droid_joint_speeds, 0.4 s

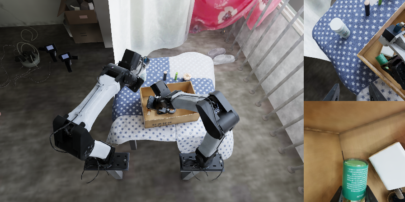R joints 37 96 50 -14 -9 46, 288 25 46, 30 43 -85, -3 -89 -45, 30. L joints -25 77 75 -54 -5 17, 317 98 234, 54 -15 -83, -58 -78 -24, 43. Camera -198 34 901, 52 -2 -85, 1 -100 2

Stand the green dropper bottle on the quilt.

[0.00, -0.02, 0.04, 0.14, 0.00, -0.01, 1.00, 0.00, 0.00, 0.00, 0.00, 0.00, 0.00, 0.55]
